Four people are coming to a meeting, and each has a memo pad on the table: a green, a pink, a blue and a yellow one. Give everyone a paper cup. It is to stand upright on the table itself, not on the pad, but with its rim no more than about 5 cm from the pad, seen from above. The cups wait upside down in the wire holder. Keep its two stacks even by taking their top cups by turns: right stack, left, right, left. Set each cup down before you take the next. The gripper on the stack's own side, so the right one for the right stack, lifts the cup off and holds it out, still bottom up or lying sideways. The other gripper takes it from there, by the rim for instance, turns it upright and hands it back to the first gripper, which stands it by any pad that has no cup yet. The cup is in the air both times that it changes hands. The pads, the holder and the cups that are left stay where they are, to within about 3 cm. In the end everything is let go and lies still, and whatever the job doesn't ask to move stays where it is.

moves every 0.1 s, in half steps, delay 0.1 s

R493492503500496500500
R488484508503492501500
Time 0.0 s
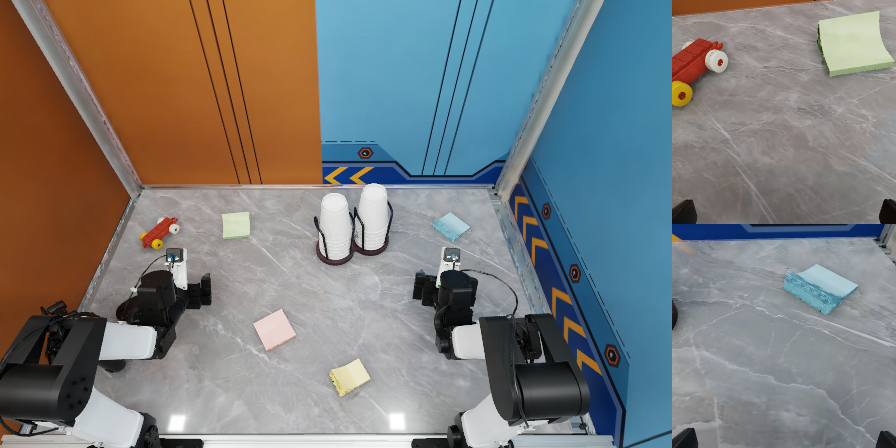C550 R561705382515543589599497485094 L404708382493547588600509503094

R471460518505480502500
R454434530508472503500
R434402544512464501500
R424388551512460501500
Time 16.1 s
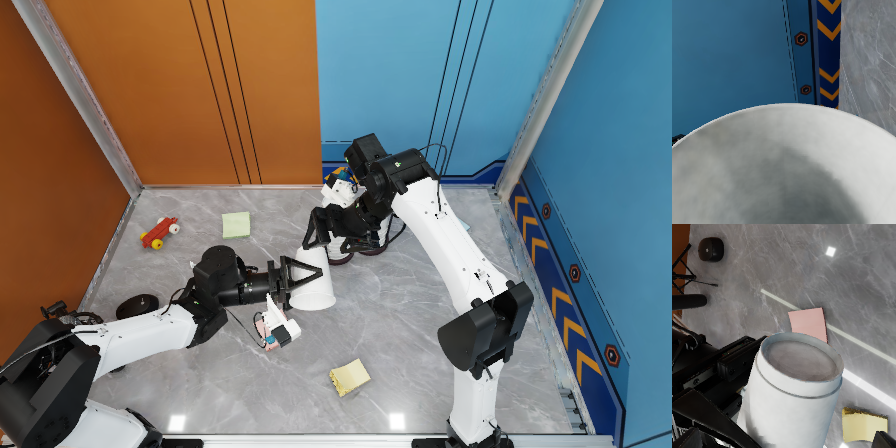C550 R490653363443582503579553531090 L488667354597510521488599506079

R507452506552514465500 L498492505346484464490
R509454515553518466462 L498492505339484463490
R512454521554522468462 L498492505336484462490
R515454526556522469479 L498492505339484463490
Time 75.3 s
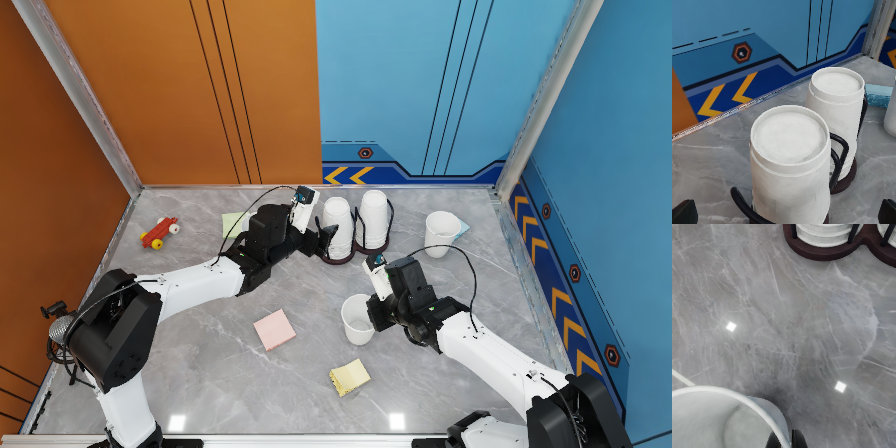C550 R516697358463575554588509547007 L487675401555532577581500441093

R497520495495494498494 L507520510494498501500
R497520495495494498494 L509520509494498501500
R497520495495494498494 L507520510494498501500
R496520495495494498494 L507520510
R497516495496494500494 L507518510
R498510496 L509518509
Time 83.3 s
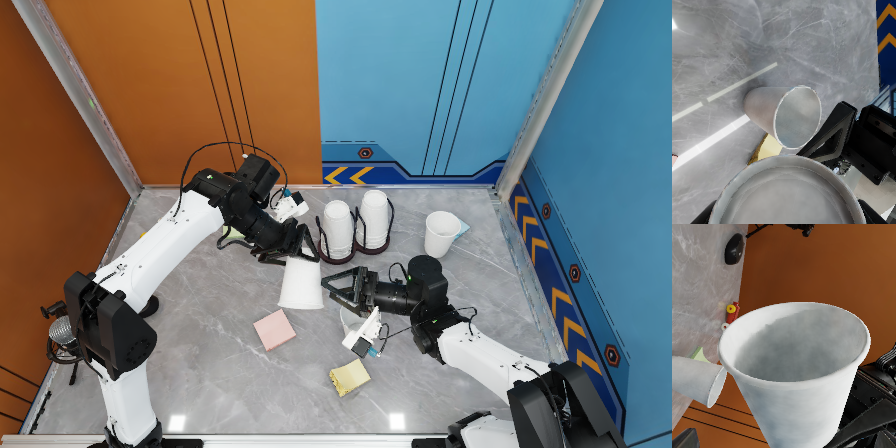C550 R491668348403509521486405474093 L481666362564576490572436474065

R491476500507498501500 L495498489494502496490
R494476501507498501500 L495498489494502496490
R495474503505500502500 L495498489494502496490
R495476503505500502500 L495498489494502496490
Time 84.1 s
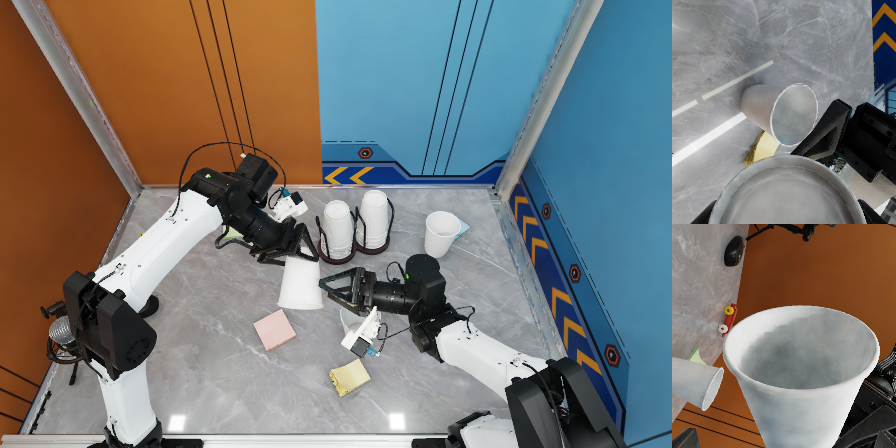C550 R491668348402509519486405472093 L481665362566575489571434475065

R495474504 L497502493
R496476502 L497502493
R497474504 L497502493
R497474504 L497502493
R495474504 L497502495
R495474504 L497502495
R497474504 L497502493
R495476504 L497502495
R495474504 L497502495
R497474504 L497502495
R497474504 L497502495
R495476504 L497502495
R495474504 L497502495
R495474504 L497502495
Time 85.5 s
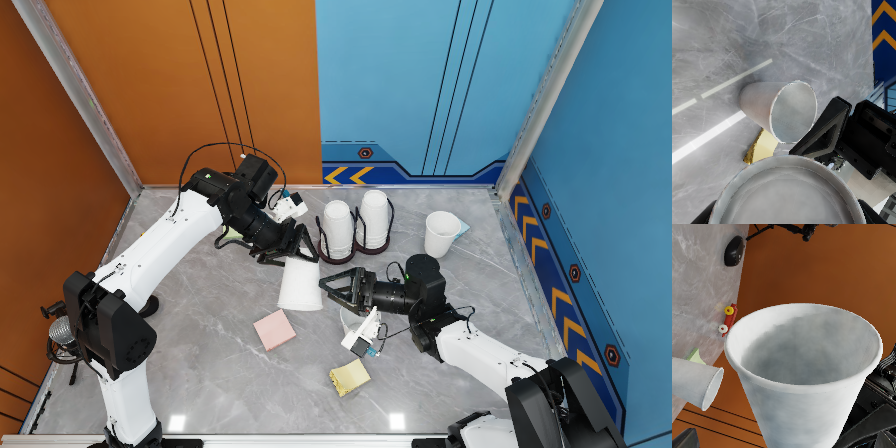C550 R491668348402509519486405472093 L481665361566575488571434475065

R497474504 L498500496
R497476504
R495474503
R495476504
R485474505
R475472507
R451472514
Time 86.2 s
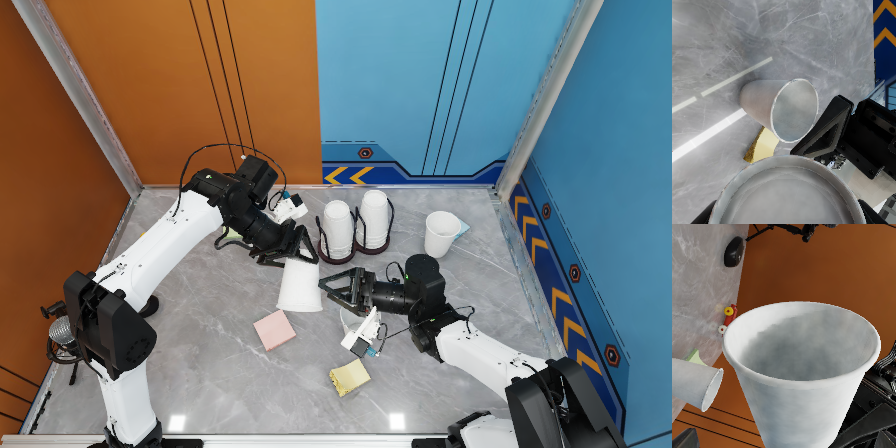C550 R489668347402509517486405471093 L481666361565575487571434475065

R435472522505502502500
R430474526506504504500
R438472527504508505500
R457470527504510505500
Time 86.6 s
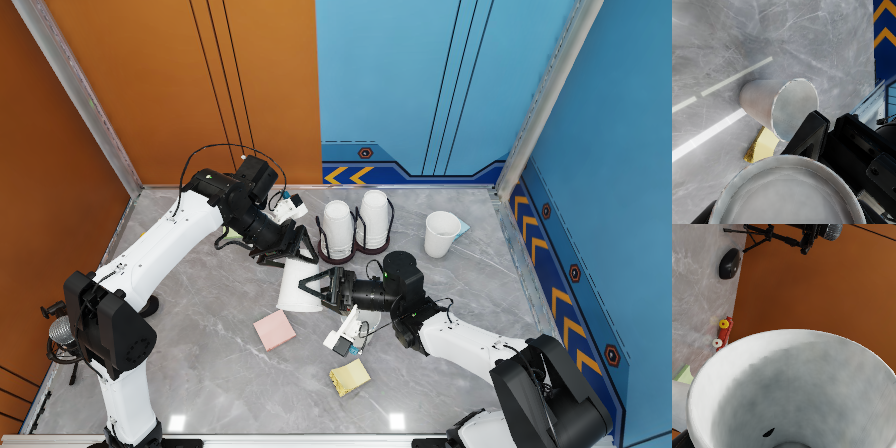C550 R480669348402510515486405471093 L481666361565575487571434475065

R469468523505510506500
R483466521505508506475
R490470516503506505475
R493472514502506504486 L499496498
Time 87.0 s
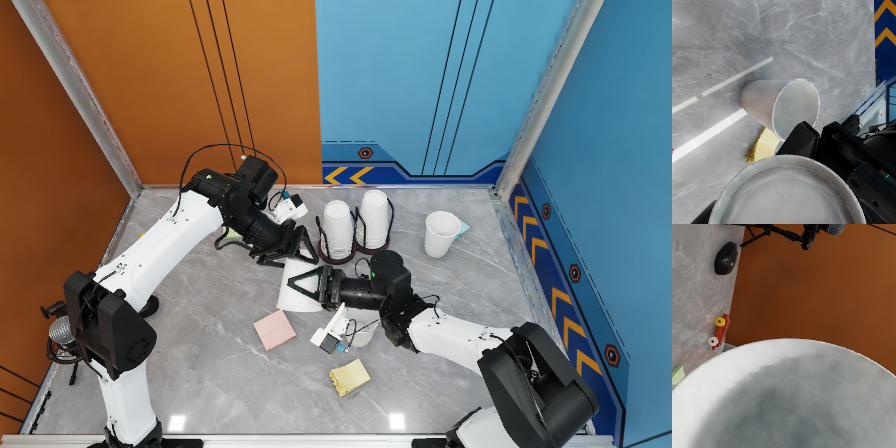C550 R476669349402509516486406469081 L481666361565575487571434475065

R495474513500506504490 L501496497
R495474513500506504490 L501496497
R495474513500506504490 L501496497
R495474513500506504490 L501496497500500500526
R495474513500506504490 L501496497500500500526
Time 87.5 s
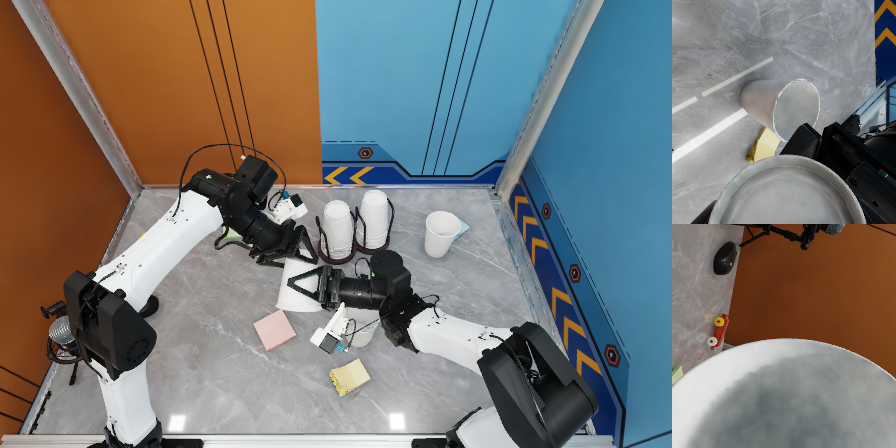C550 R476668350402509516486406469079 L480666361565575487571434475068

R495476513 L501496497500500500518
R496484506
R498494501
hold
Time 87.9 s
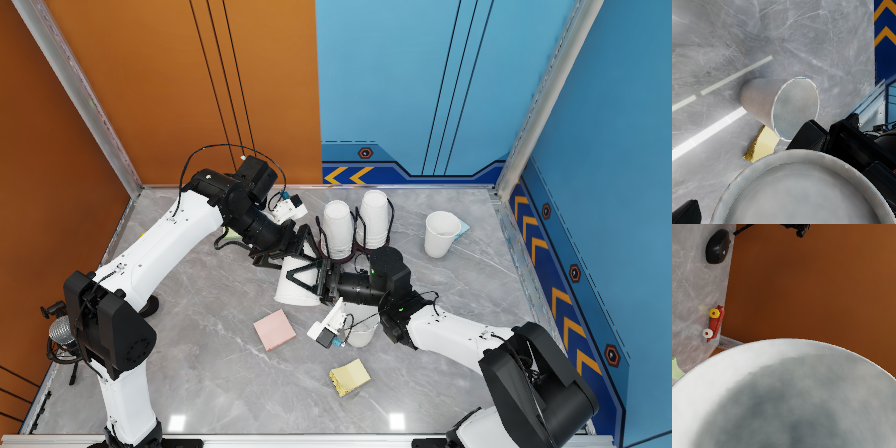C550 R475666352402507519487406470079 L480666360565575487571434476089

R498506496 L495488503
R499514494 L486480504
R500514496 L468460508511498506500
R499512494 L450442512519496509500
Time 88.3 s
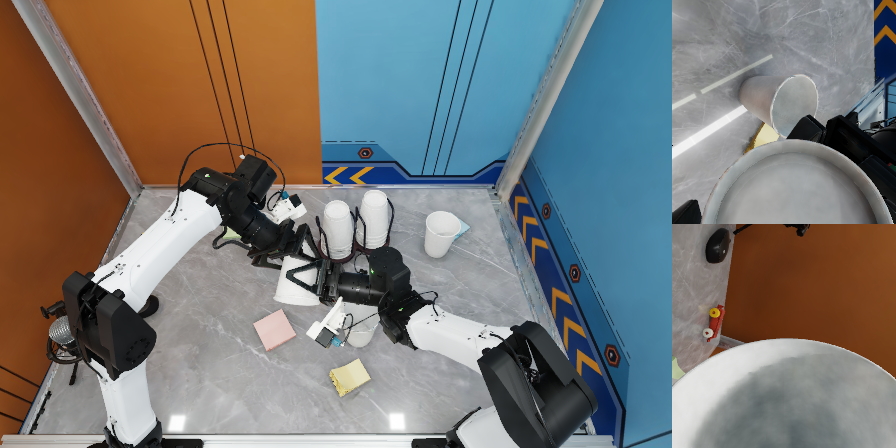C550 R475666352402507519487406469079 L479664360565575487571434476089

R501510493478500504490 L444434513530492517500
R501512493455500508490 L443432509538490524500
R501512493415504516490 L460446503542488529500
R501512493383506524490 L473460504544488532500
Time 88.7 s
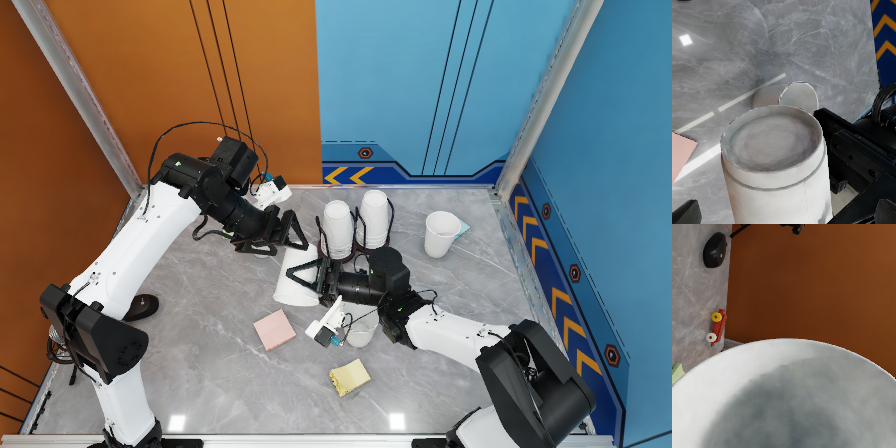C550 R475666352402507520489402480079 L473653362562579500575441470089

R503510492357508529490 L488476503545486534500
R503510492343508532490 L496480511545482534500
R503512492336508533490 L495480522548478533463
R503512492333510534490 L493480528550476532463
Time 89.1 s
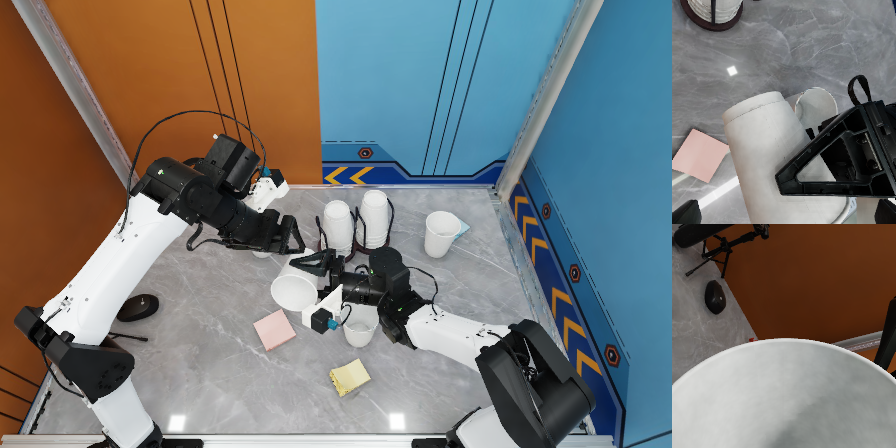C550 R475665352402506521503410543079 L472647357550585518582460460081

R503512492335510533490 L491486533551474529480
R503512492339508533490 L493488536551474529500
R503512492371506525490 L492504539547476524500
R503512492399504521490 L494516543545478521500
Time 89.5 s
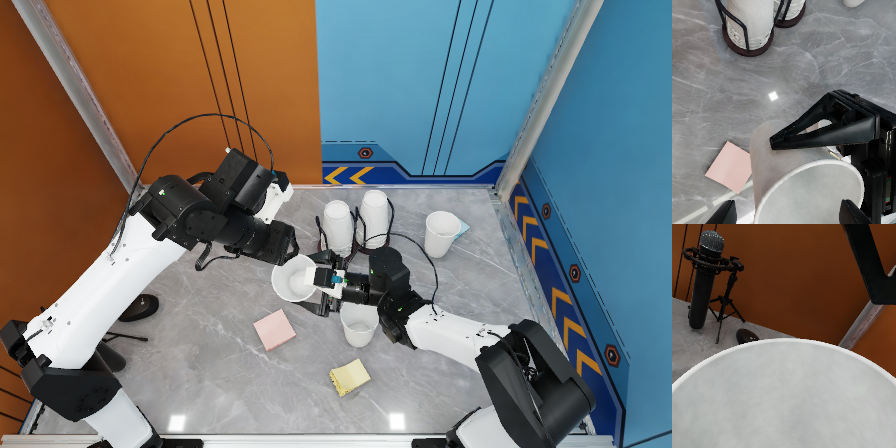C550 R475665352403506522518466592079 L472645356537585537588480458053

R503512492437502512490 L493536541535480514500
R503512492463500506490 L497538541528482507500
R503512492481500502490 L503532540522486499500
R503512492489498501490 L507516539518488496500
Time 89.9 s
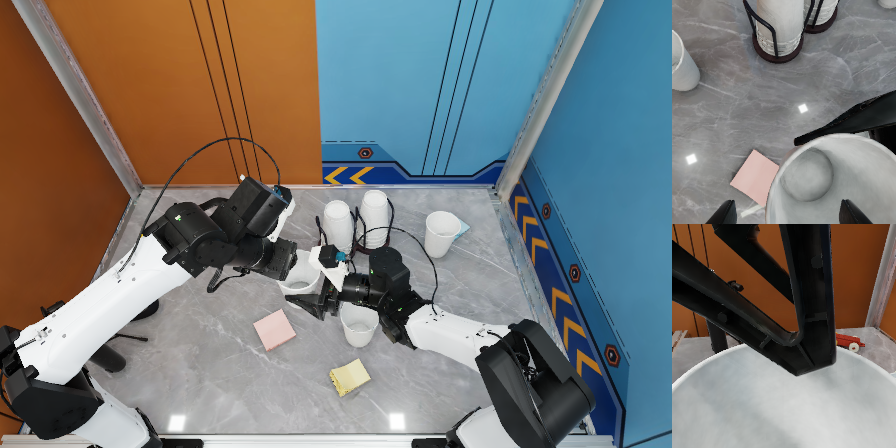C550 R475664353403506522522498597079 L470653357527584548591493460053

R503512492493498499490 L509512533517490494500
R503512492 L507508530515490495500
R503512492 L506512526514492496500
R503512492 L505508524512492497500
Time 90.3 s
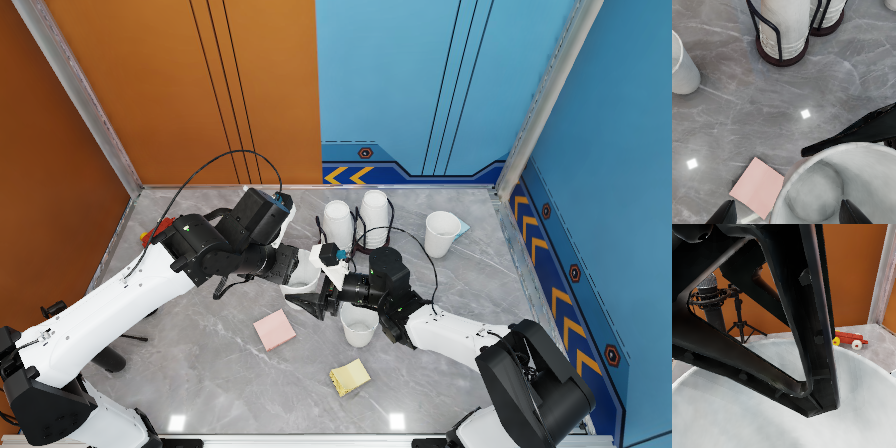C550 R475664353403506522522501597079 L471658358527582550592494461053

R503512492 L507508523512492497500
R503512492 L504504522512492497500
R502510495 L504506522510492498500
R500506496 L503508521510492498500
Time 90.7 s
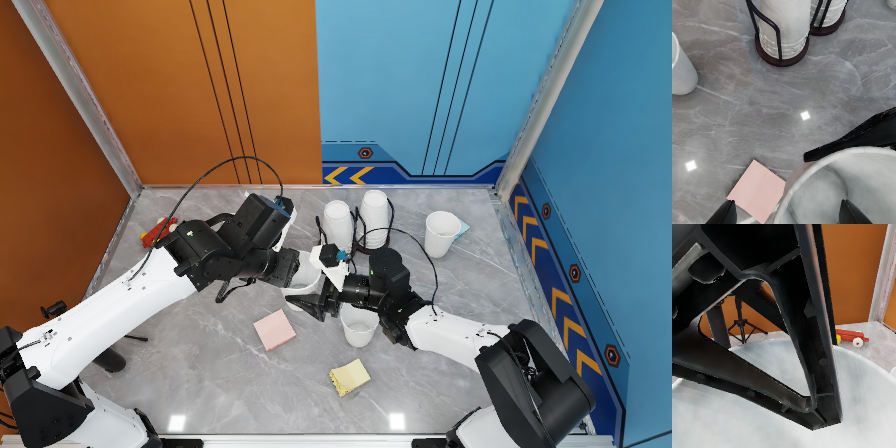C550 R475665352403507522522502597079 L471660358527582551592493461053

L503504521510492498500
L503502521510492498500
L503494521510492498500
L503494521510492498500
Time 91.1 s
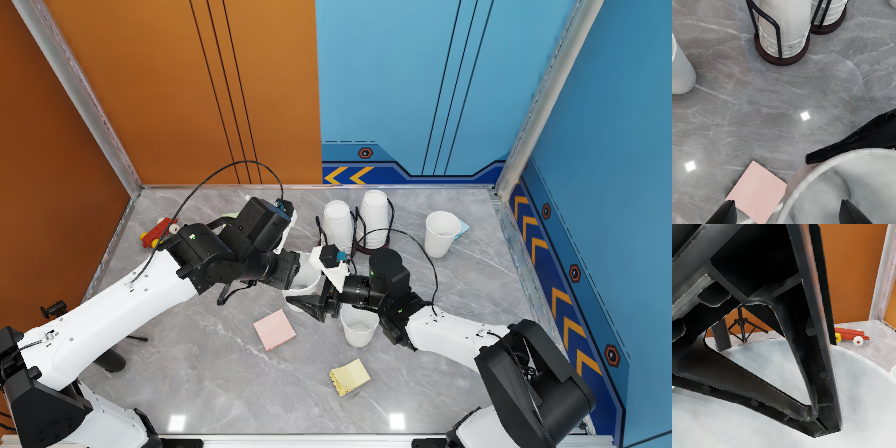C550 R475666352403507522522502597079 L471662359528582551592493461053

L500494520511492499500
L502494519509492500500
L500496520509492500500
L502496519509492500500
L502496519508492498500
L501496517508492498500
L501496517508494498500
L502496519509494500500
L502496519509494500500
L502496519509494500500
L502496519509494500500
L502496519509494500500
L501498515506494499500
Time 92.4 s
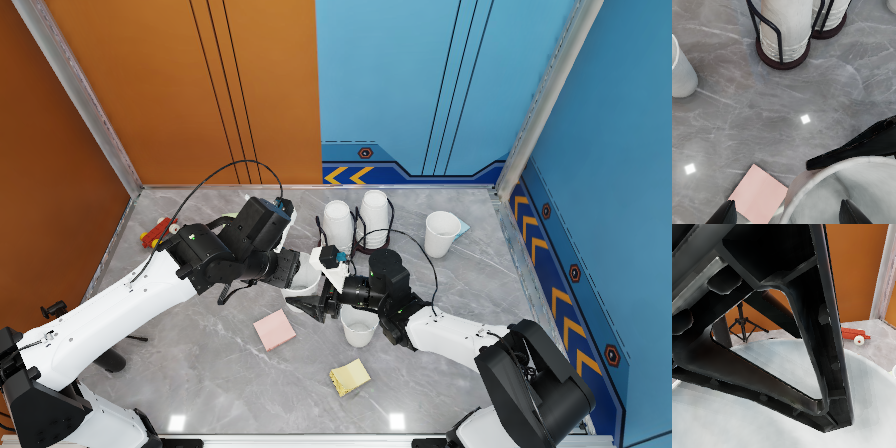C550 R475666352403508522522502597079 L471661359528581552592493462053

L501502511504496500500
L501504506
L502506504
L502504504
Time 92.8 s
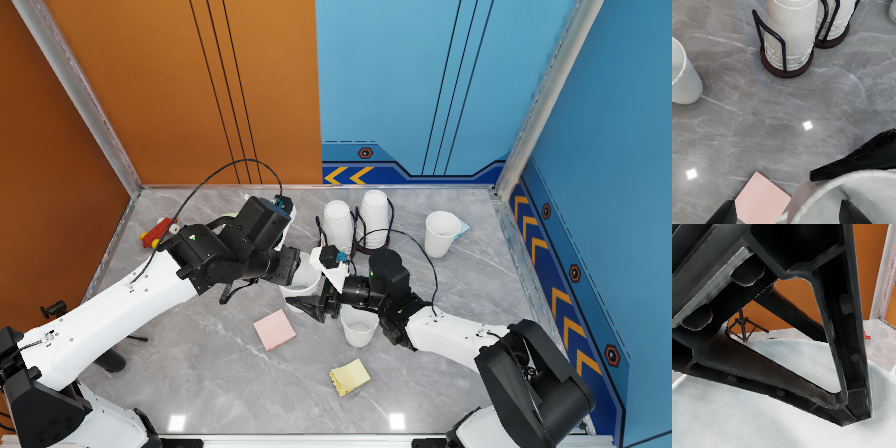C550 R475666352403508522522502597079 L471661361527579555593494463053

L501504502
L501506502
L501506502
L501506502
L501506502
L501502502498498501460
L500500500498498501460
R500500500502500499515 L500500500498498501466
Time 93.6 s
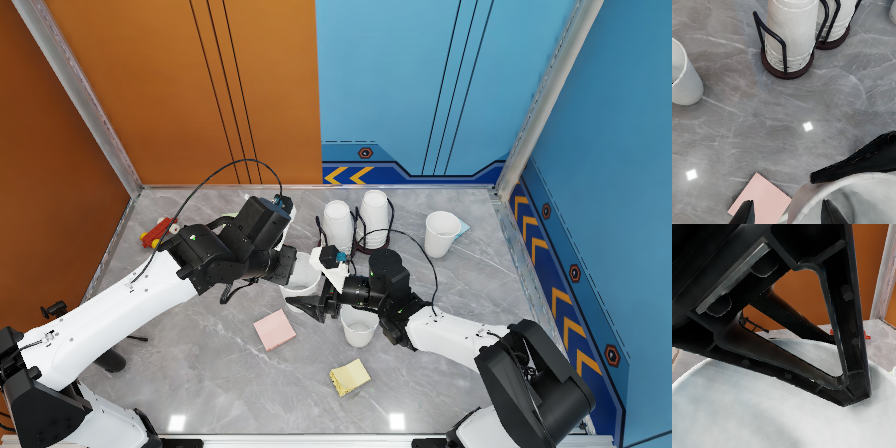C550 R475666352403508522522502598079 L472660361528579555592494462015

R501500502503500501515 L499498503500498500485
R500496500503500501511 L497496508502496499492
R499492498 L493496512503494501495
R500492500 L496498511500496500495
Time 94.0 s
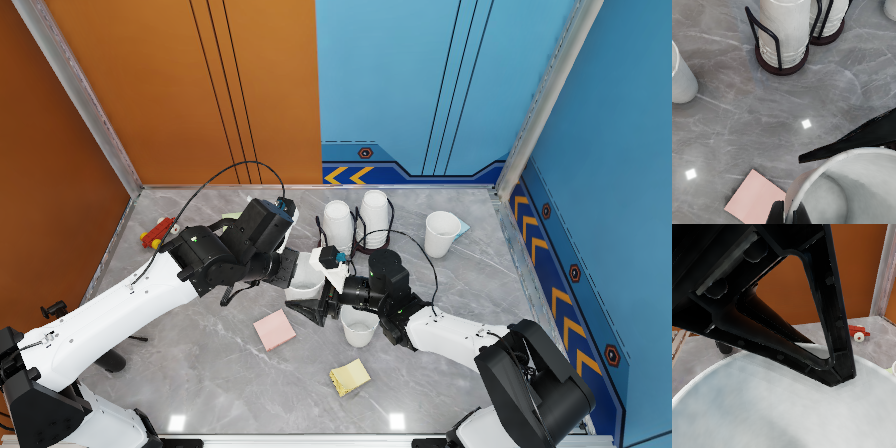C550 R475667352403509522522503597093 L472661360528579554592494461006

R500494500 L497498508500496500495
R513492499 L497498508
R524490495 L497498508
R552488489 L495498509
R576484482 L494498511
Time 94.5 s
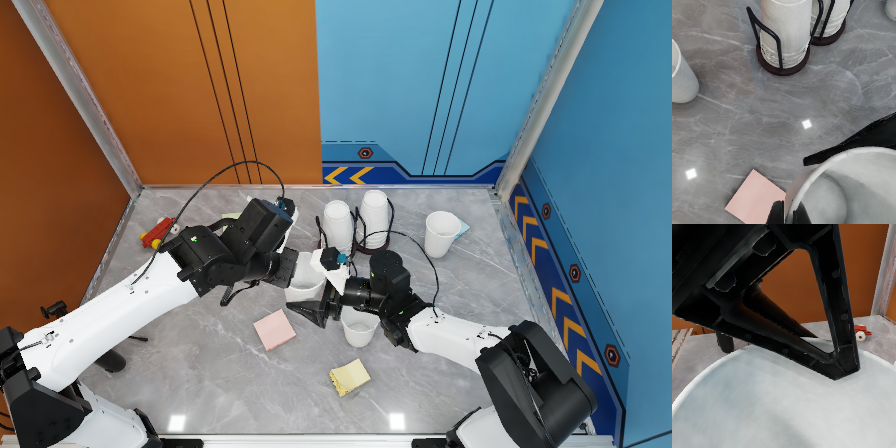C550 R477667351403509522522503597093 L472661360528579554592494462006

R569484483 L494498511
R569488492503500501500 L482502524
R572496499500502500500 L471506533
R564502501 L471506533501500497495
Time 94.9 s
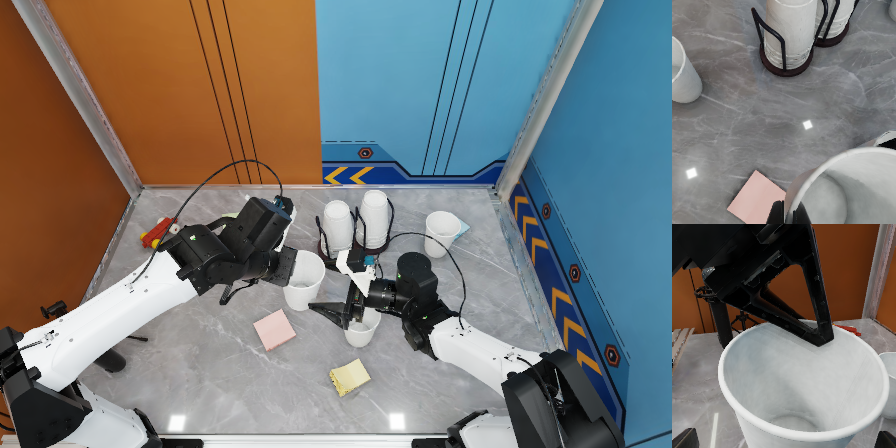C550 R488665350403507524524501597093 L470661361527579555593494464006

R561500511498506501500 L468524535
R556500520498506501500 L467536538500508496495
R561502531497510499500 L458540546499508494495
R550500527497510499500 L471524538503508492496
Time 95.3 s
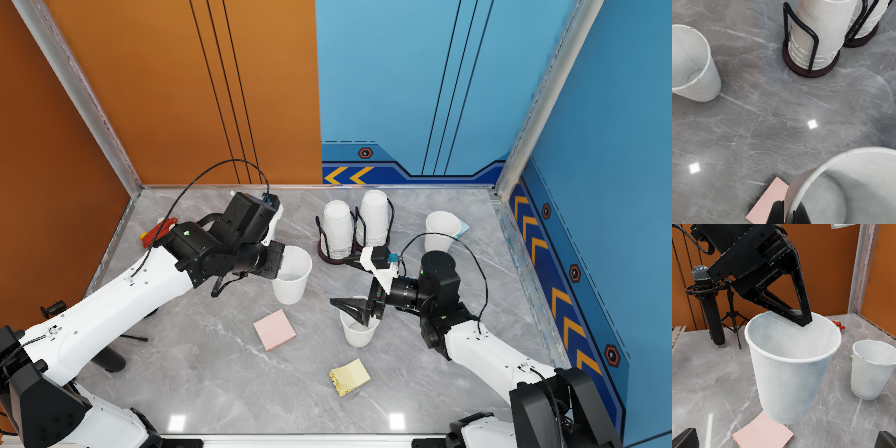C550 R499664353404506528529501596093 L463667368524581554594494467006

R544498523500510500500 L479524536505512491496
R543496526500510500500 L483532534507512490496
R534494521501508502500 L490524527506512493496
R539494526500510500500 L484528532506510493496
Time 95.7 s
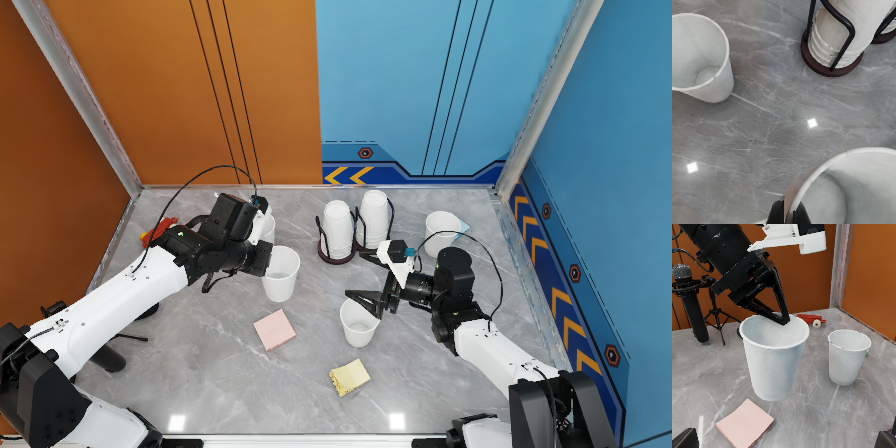C550 R506665357406507534535502594093 L456675373525581553594493467006

R540494530500510500500 L483530539507510492496
R535494528500508500500 L487526533506508493496
R546494536502512499500 L482540533504508494496
R553492542503514501500 L488548536504510494496
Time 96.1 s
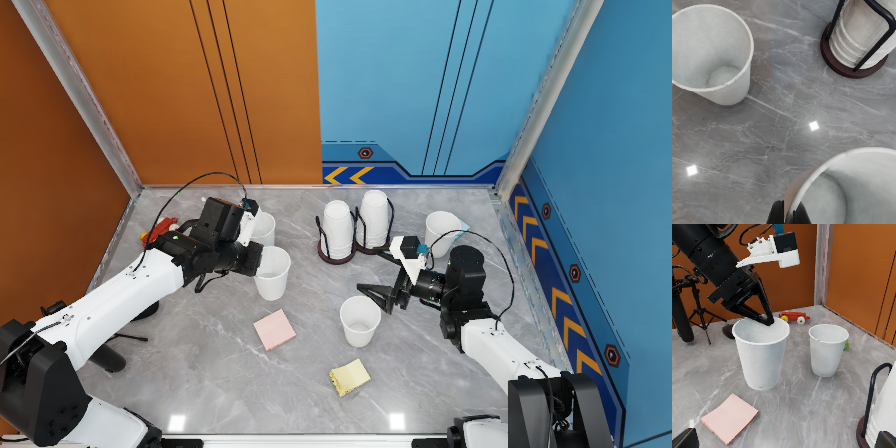C550 R512666360408507539539503592093 L451680377526580555594492467006

R569490554503518501500 L479570541501510493496
R551488542503512501500 L485556534500508496496
R551484542504512500500 L497548526502510495496
R557482546506514499500 L506538522505510496496
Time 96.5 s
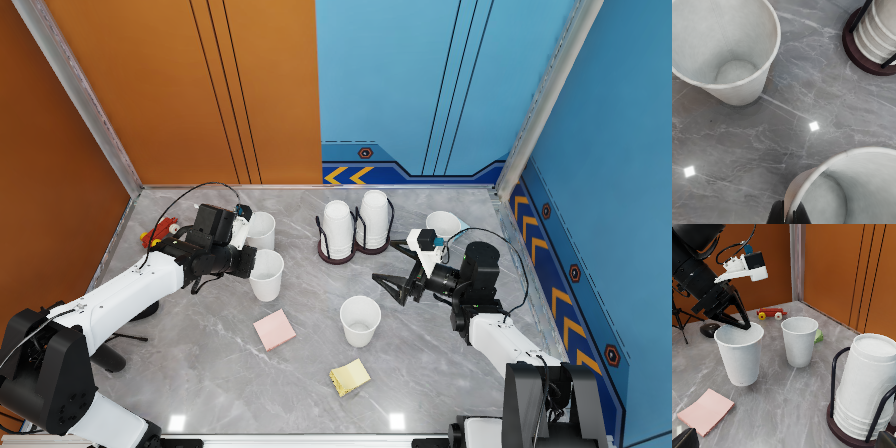C550 R521667366412508547547504588093 L446690381527580554594490467006

R567484553504516500500 L505542520504510494496
R567488553504518500500 L503544516501508497496
R555488543504516500500 L503536512501508497496
R546486536504514500500 L509524509503506496496
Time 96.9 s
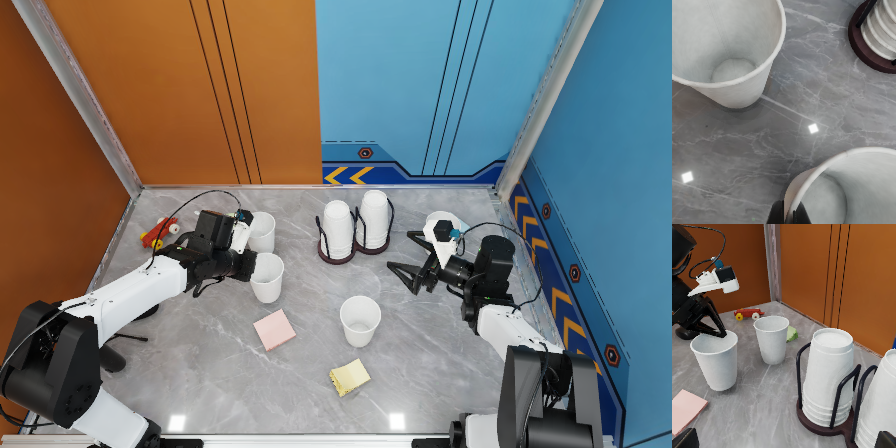C550 R530666373417507555555504583093 L446695383529579554593490465006

R539484532506514499500 L508520507501506497496
R531484529505510497500 L508518507501506497496
R528486527504510498500 L507520506498506496496
R528486527504512498500 L506522504498506496496
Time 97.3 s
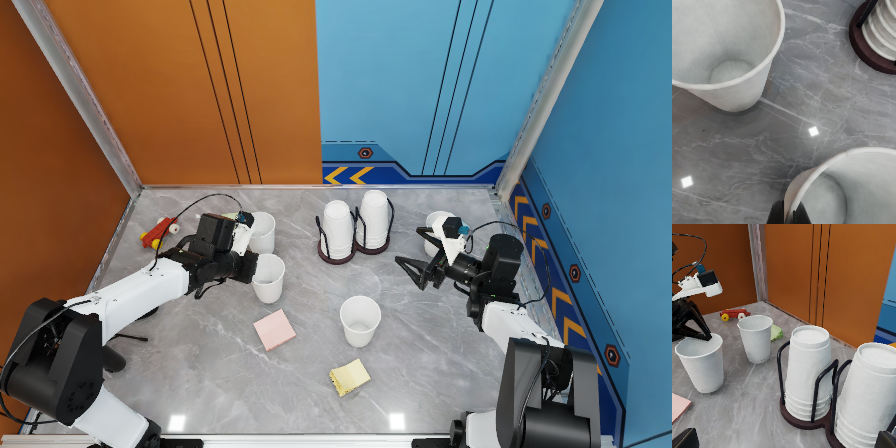C550 R534666376419507558559503581093 L446697384530578555593490464006

R530492526502512499500 L505524502496506497496
R530494526500514500500 L504524503
R528492527502512499500 L504522503
R524490524502510499500 L504522503
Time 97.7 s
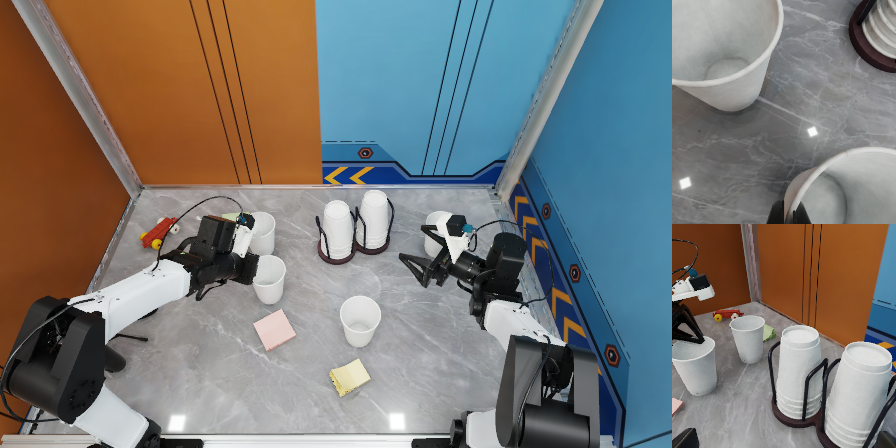C550 R537666377421507561561503579093 L446698384530578555593489464006

R522488523503510501500 L503524501
R518490520503508501500 L503522501
R516490519503508501500 L502522499
R514490516502506499500 L502522499496504500496
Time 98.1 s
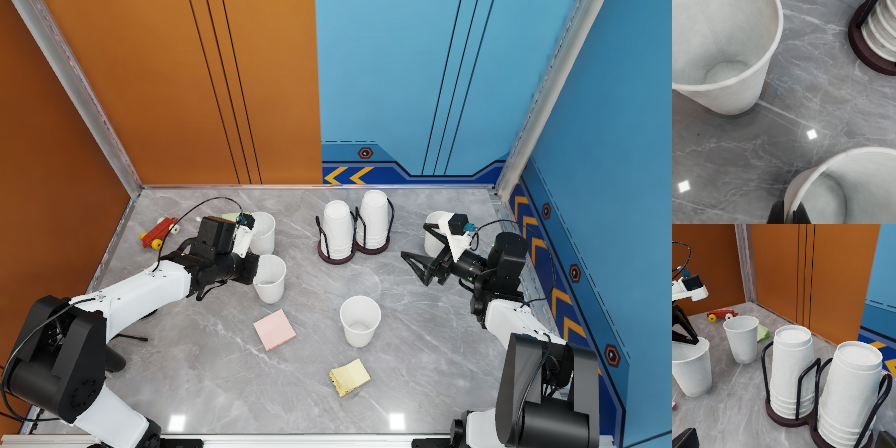C550 R538666378422507562562502578093 L447699384531577556593489464006

R514490516500506500500 L501522497496504500496
R514490516 L501522497494504501496
R514490516501506502500 L501522497494504501496
R513490514501506502500 L501522497494504501496
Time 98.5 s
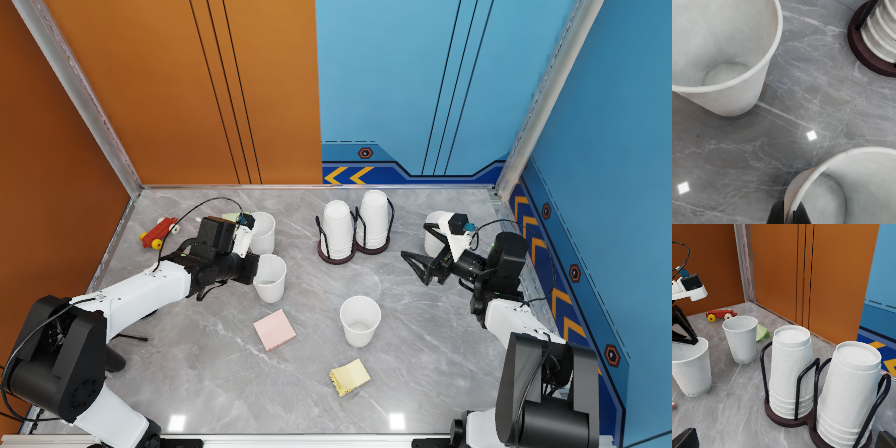C550 R538666378422507562563502578093 L447699384531576557593489464006

R513490514 L501522497494504501496
R513492514 L501522497494504501496
R513492514 L501522497494504501496
R513492514 L501522497494504501496
R513492514 L500522496495504503496
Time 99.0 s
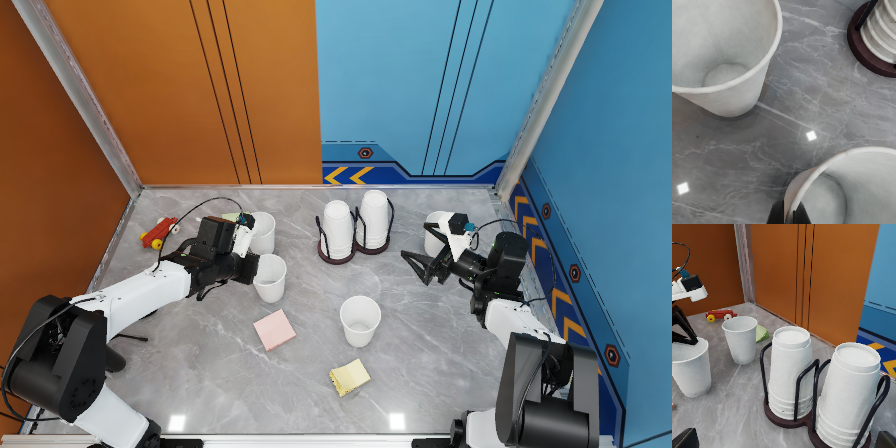C550 R538665378422507562563501578093 L447699385532576557592489463006

R513492514 L499520494495504503496
R512492512 L499520494493502503496
R510492513 L499520494493502503496
R510492511 L499520494493502503496
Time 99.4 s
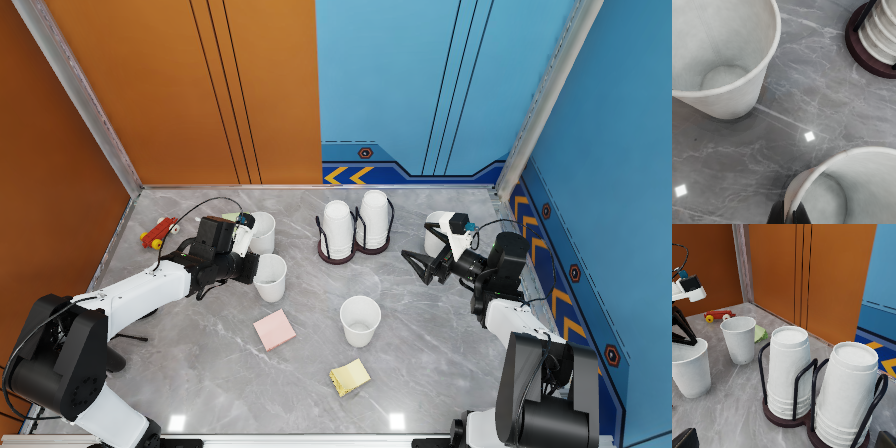C550 R538665379423507563563502577093 L447699385533576556592488463006

R510492511 L499520494493502503496
R510492511 L499520494494502505496
R510492511 L499520494494502505496
R510492511 L499520494494502505496
R510492511 L499520494493502503496
R510492511 L499520494493502503496
R509492509 L499520494494502505496
R505494506 L499520494494502505496
R502496504 L499520494493500503496
L499520494493500503496
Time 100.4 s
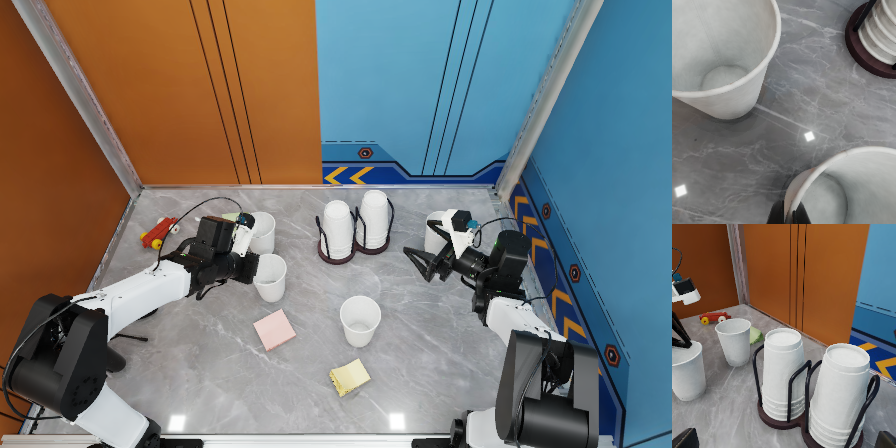C550 R539665380424506564564502576093 L447699385533576556592488462006

L498520492493500503496
L498520492493502503528
L499520494493500503528
L498518492493500503520
L499504494
